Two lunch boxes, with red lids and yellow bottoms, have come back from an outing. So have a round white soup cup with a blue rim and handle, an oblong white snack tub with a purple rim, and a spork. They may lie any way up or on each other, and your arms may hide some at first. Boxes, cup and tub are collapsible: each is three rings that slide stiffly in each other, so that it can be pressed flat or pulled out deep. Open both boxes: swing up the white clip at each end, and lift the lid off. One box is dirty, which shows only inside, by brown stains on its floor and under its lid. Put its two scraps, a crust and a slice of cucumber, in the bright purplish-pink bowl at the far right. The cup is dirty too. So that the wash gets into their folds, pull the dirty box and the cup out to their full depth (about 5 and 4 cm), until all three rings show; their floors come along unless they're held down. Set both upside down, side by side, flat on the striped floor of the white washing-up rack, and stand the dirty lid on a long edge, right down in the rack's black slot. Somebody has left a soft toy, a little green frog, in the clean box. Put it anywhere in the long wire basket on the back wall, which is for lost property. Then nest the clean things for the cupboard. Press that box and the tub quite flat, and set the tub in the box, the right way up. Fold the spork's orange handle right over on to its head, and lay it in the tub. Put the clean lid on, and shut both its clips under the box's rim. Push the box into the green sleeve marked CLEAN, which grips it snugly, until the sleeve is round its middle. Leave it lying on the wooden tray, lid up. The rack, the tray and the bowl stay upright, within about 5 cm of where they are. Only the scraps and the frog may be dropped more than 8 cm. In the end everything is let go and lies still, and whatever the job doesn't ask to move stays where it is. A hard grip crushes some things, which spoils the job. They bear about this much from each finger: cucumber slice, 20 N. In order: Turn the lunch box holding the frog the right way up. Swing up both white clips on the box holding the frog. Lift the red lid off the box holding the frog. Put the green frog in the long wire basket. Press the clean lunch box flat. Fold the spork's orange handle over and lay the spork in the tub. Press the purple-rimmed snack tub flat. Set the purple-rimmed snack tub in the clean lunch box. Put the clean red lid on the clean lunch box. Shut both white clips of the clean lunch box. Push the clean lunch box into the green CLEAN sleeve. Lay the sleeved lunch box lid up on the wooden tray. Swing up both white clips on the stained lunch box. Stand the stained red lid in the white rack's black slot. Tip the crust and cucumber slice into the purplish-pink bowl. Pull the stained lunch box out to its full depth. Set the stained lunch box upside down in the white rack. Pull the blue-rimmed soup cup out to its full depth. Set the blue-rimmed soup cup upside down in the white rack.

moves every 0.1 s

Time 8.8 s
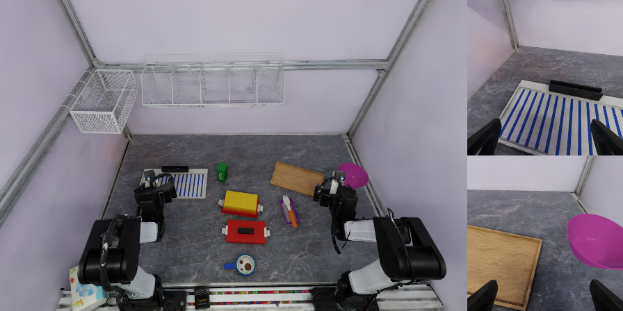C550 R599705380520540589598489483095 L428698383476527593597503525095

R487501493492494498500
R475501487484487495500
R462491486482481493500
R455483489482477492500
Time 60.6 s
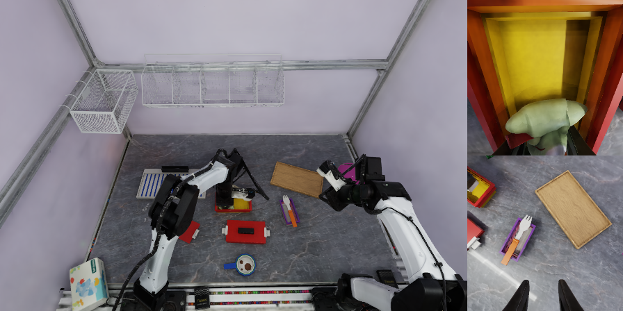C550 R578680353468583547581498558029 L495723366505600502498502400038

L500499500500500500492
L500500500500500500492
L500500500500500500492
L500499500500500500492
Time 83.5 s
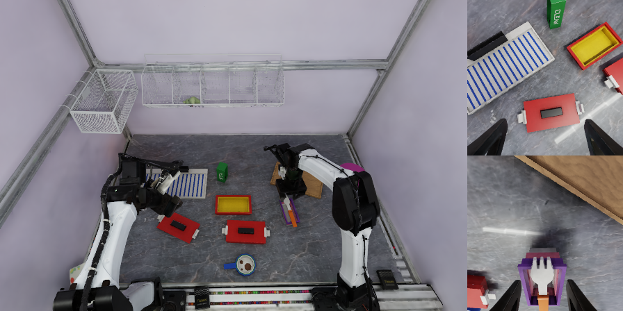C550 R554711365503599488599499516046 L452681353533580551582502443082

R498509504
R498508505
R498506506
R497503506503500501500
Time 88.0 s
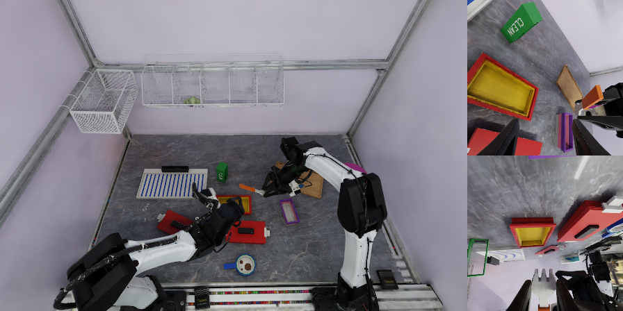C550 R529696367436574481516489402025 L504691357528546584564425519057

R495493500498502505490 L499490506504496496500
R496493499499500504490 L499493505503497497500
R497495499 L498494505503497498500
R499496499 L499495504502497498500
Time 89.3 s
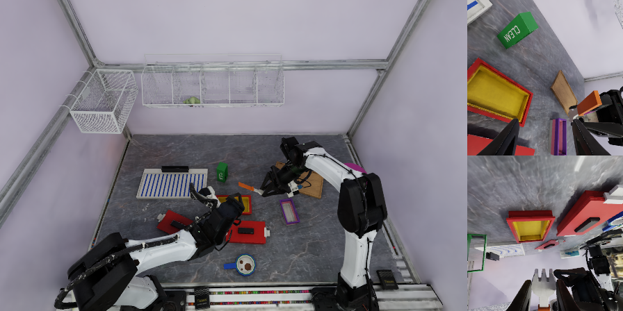C550 R528694367433571480516488402025 L504688359526542587561423519057

hold
hold
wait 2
L506505510500501499500
L511508520500500497500
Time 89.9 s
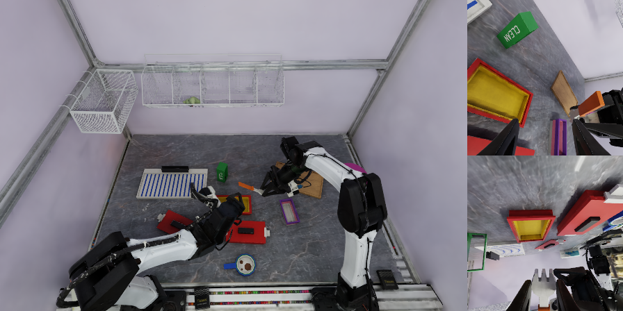C550 R527694367433571480516488402025 L504690360526542587561423520057

L513510525499500498500
L513507523499501498500
L512494515
L510485508500502498500
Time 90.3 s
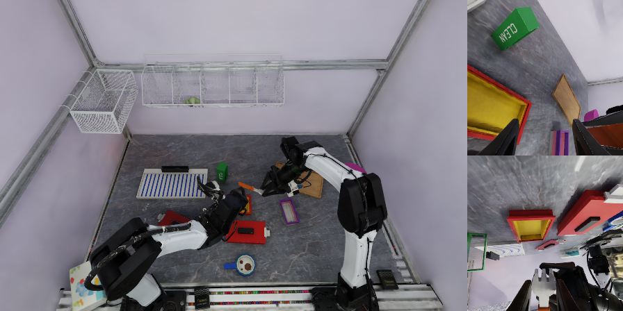C550 R527694367433571480516488402025 L507692367525544587560423522057

L511480504
L512480503
L516483502499501500500
L520485502
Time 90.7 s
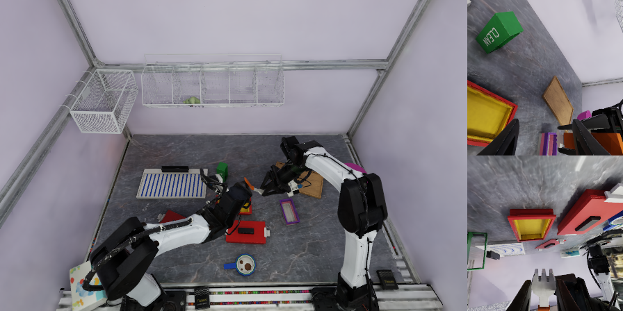C550 R527693367432571481516489402025 L511685370525543587559422521057

L524492501500501499500
R501502500 L525499500
R501502500 L524506498
L524509498500501500500
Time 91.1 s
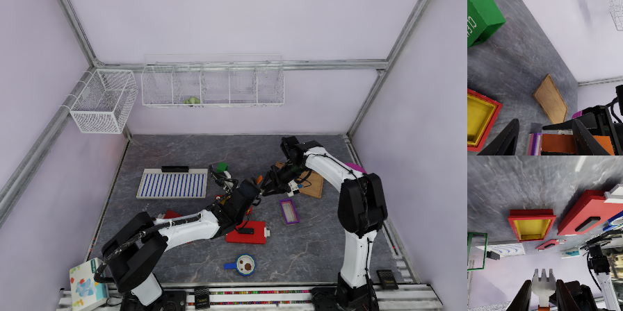C550 R528694367433571481516489402025 L518684372525542587558421521057

L517508496
L515509496
L513508495
L514508495
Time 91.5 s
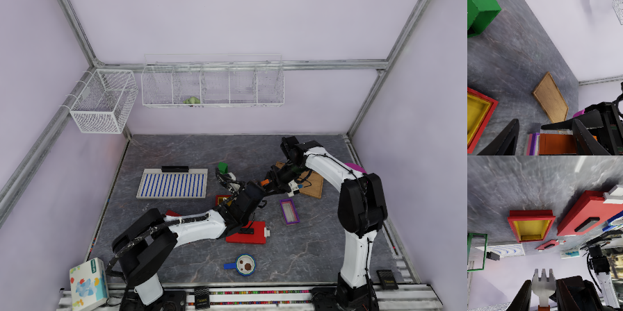C550 R528694367433572481516489402025 L522686372525542587558421521057

L513508495
L512508495
L511508495
L511509494
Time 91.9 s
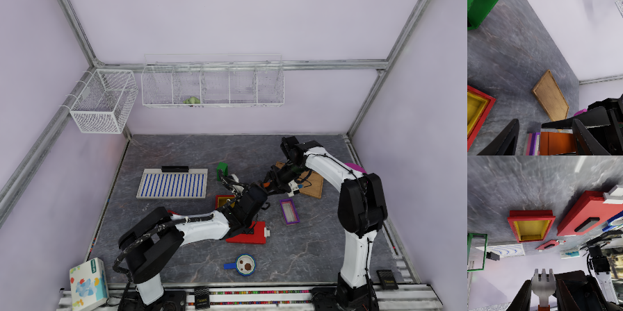C550 R528694367433572481516489402025 L524688371525542587558421521057

L510508494
L508506494499502501500
L506505495
L505503495
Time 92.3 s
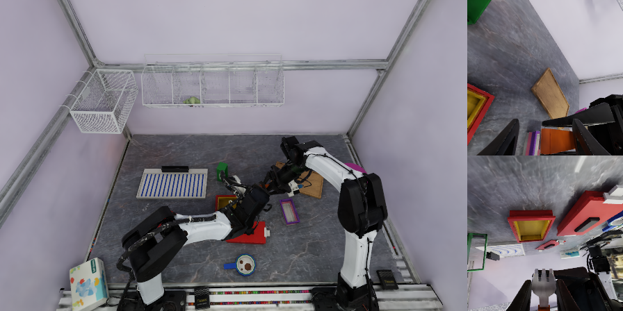C550 R528694367433572481516489402025 L526689371525541587558421521057

L504504495
L504504495499501501460
L503504495499501501460
L502505496498501501463
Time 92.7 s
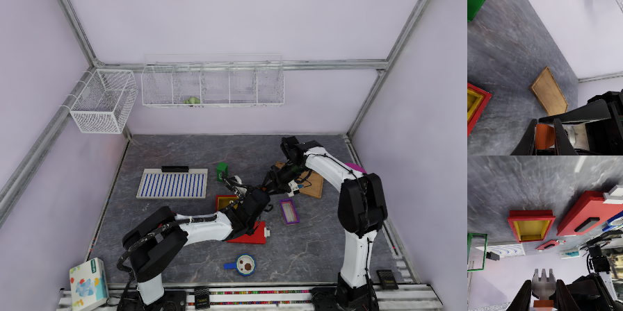C550 R528694367433572481516489402025 L527689370526542587558421520014

L500506497498501502483
L501502498499501500492
L501502498499501500493
L501502498499501500493
L501502498
L501502498
L501502498
L501501499
L501502498
L501502499
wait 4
L500500499500500500523
